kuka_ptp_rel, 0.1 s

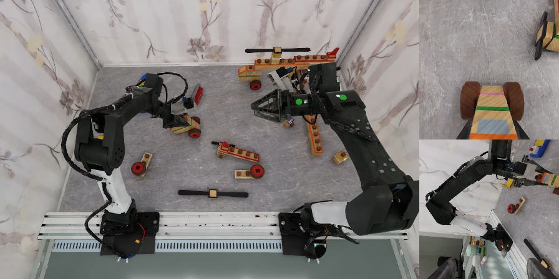R joints 10 77 72 -47 -72 19, 265 -108 313, 6 96 -26, 32 -26 -91, 69. L joints -13 111 77 -41 41 70, 374 124 85, 8 -67 -74, -100 -7 -4, 31. Camera -127 9 879, 47 2 -88, 1 -100 -2

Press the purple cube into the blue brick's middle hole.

R: GRIP(69.4)
L: PTP_REL {A1 0.01, A2 0.10, A3 0.04, A4 0.04, A5 0.04, A6 -0.09}
L: GRIP(0.0)
